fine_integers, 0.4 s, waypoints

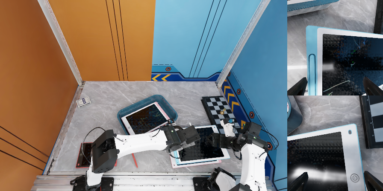R 197 -341 122, 51 23 -83, 2 -97 -26, 95. L 175 -138 137, 36 -34 -87, 13 -90 41, 94. Camera -126 54 875, 64 0 -77, 0 -100 0
19738,-34108,12228,-27788,765,-7686,9460,17519,-13788,13721,26906,2905,4676,9442

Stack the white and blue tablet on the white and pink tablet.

17549,-32167,4988,-26860,1508,-6083,9444,18602,-14954,7712,26433,3409,5517,9365
